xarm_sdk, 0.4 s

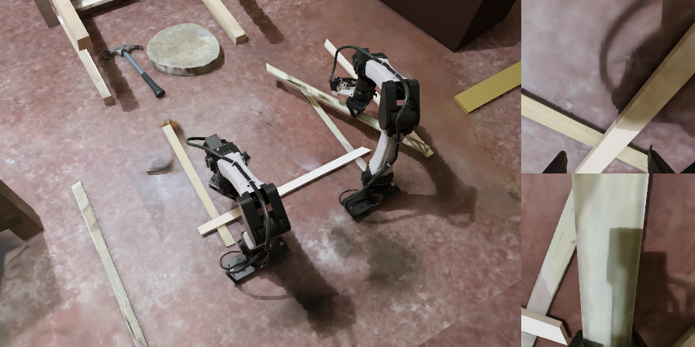R 277 -338 99, 2 -1 -100, 44 -90 2, 31. L 205 209 96, 5 -2 -100, -85 -53 -3, 56. Camera -378 419 1292, 44 -24 -87, -49 -87 0
right.set_servo_cartesian([276.7, -337.8, 99.1, 178.9, -0.4, 26.4])
right.set_gripper_position(284)
left.set_servo_cartesian([204.8, 208.9, 96.2, -178.4, -2.3, -58.1])
left.set_gripper_position(514)

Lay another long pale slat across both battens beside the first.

right.set_servo_cartesian([273.4, -302.4, 102.0, 179.5, -0.2, 38.1])
right.set_gripper_position(0)
left.set_servo_cartesian([201.5, 270.3, 91.1, -180.1, -1.0, -50.3])
left.set_gripper_position(511)
